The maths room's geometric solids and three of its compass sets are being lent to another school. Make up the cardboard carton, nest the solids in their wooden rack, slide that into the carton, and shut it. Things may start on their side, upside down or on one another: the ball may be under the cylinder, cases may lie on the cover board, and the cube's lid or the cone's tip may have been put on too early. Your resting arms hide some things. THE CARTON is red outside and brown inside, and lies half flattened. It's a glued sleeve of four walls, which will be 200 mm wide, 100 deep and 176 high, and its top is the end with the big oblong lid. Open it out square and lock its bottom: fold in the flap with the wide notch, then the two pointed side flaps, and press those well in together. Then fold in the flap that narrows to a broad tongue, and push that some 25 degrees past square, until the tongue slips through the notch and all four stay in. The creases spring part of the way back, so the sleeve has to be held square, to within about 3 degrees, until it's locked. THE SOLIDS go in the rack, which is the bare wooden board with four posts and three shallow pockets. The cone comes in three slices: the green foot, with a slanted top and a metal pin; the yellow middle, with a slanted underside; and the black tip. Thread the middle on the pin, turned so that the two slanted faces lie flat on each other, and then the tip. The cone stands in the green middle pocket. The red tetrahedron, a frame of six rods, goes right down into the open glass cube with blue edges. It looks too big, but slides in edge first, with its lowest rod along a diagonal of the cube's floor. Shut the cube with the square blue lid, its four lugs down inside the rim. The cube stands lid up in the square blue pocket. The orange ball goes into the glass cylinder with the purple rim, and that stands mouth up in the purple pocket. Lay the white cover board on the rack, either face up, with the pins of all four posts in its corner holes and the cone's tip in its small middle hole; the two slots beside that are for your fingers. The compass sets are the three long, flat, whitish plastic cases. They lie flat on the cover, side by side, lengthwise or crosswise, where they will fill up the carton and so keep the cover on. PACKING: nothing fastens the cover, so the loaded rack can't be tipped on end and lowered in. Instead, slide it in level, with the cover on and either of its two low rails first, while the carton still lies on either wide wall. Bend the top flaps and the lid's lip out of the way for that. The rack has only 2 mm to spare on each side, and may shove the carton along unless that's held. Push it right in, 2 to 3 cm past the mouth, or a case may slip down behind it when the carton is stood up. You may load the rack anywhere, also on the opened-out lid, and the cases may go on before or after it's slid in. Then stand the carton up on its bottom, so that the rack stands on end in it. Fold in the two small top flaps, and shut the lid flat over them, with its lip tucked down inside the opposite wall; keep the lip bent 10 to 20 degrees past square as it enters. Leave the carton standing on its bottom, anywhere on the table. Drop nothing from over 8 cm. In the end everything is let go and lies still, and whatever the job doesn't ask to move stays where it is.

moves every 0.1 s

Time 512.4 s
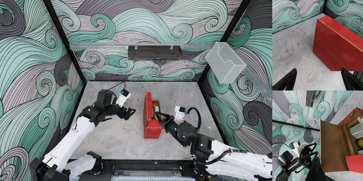C550 R529645334444517581530595501000 L492656350563559550569486429090

R507502510512485485500 L516513500477495478500
R504514519519477480500 L518515500473495475500
R500523518525469477500 L520515500471494473500
R501521515532464478500 L521512501470494472500
R498512509538460481500 L522511501470494471500
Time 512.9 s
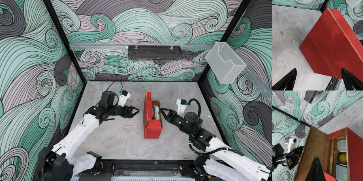C550 R538656347435520573552582524000 L498665350576555536565443450090

R499506503543459483500 L522509501470494470500
R501500500548459485500 L521509501470494470500
R505497495552461486500 L521507502470493470500
R509496493554462487500 L521505504471493470500
R513495488556464487500 L523500504476494476500
